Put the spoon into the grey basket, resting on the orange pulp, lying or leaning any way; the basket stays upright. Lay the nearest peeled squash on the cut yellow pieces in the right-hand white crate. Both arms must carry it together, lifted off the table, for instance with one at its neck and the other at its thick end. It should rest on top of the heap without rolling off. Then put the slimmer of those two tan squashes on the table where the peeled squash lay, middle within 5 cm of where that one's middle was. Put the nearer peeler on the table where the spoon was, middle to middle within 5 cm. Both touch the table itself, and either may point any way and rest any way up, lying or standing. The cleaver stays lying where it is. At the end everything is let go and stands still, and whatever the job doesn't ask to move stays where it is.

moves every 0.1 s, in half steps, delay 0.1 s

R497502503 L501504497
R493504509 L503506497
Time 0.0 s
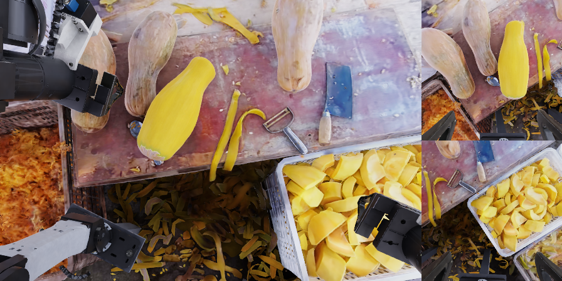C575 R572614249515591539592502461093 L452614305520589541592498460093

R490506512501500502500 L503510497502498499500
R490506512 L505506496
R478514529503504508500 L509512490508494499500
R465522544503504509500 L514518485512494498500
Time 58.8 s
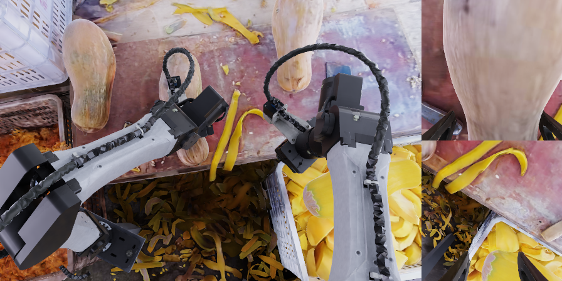C575 R546656285487598512574501567055 L484674307490590541598502521093

L506392470
L506418476
L508442482
L513450489504504494500
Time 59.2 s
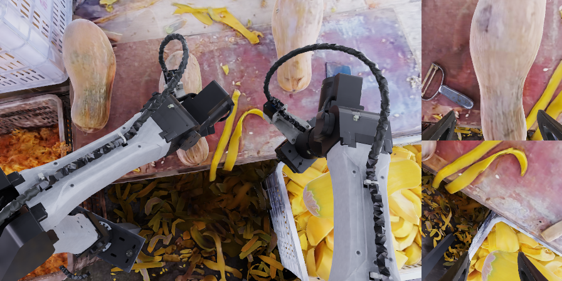C575 R546656285487598512574501567055 L483663303487590541597504522093

L518454496507504491500
L522454501509504488500
L524456502510504486500
L527456503510504486500
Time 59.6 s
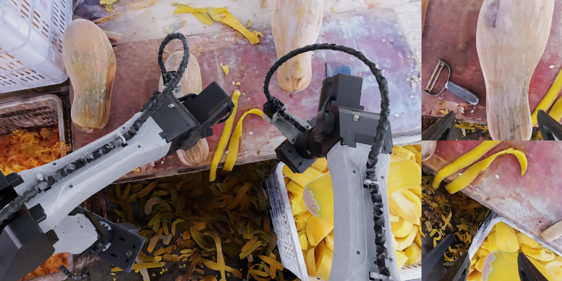C575 R546656285487598512574501567055 L482662302485591539597507522093

L523460505510504486500
L516474503507502491500
L506490500
hold
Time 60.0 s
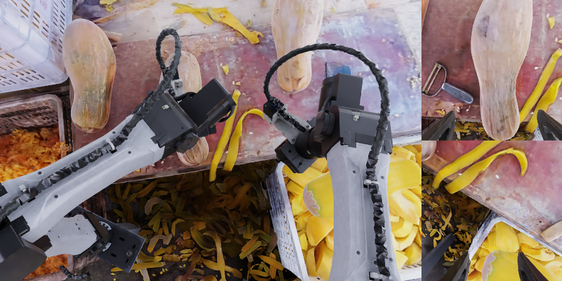C575 R546656285487598512574501567055 L485656302490590543598500521093

hold
hold
hold
hold
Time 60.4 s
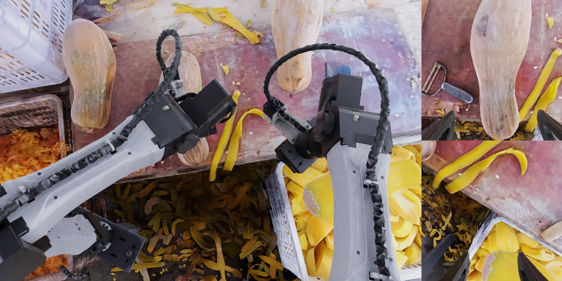C575 R546656285487598512574501567055 L485656302491590543598500521093

hold
hold
hold
hold
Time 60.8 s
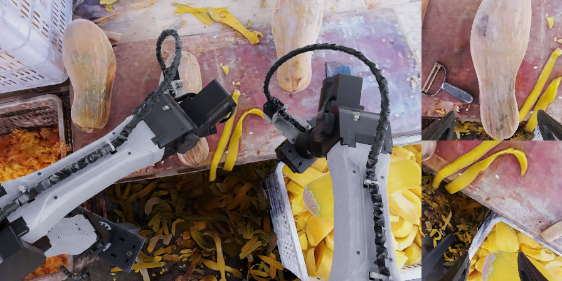C575 R546656285487598512574501567055 L485656302491590543598500521093

hold
hold
hold
hold
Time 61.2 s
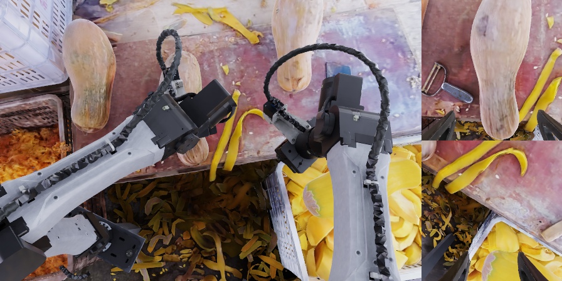C575 R546656285487598512574501567055 L485656302491590543598500521093

done
